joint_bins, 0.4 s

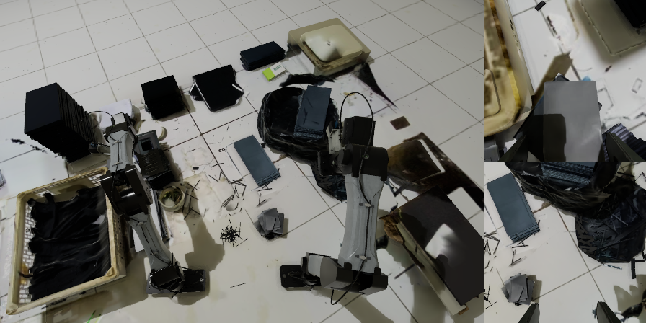R joints -12 77 99 -84 -5 -10, 274 -272 317, 46 -1 -89, 0 -100 1, 49. L joints 19 132 117 -64 -31 -68, 433 477 109, -2 55 -84, 100 2 -1, 70. Camera -92 -11 987, 50 0 -87, -4 -100 -2

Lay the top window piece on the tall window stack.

128 128 128 128 128 128 137 124 126 172 83 127 122 195
